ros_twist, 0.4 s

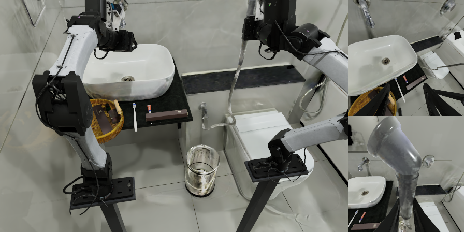R 290 -229 436, 98 -5 -19, -5 -100 1, 26. L 381 181 339, 66 -45 -61, -45 -88 16, 67. Camera -445 141 773, 71 -11 -70, -16 -99 0

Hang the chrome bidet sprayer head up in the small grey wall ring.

right_twist: {linear: {x: 0.114, y: -0.002, z: -0.078}, angular: {x: -0.02, y: 0.04, z: 0.01}}
right_gripper: {position: 0.000}
left_twist: {linear: {x: 0.000, y: 0.000, z: 0.000}, angular: {x: 0.00, y: 0.00, z: 0.00}}
left_gripper: {position: 0.068}
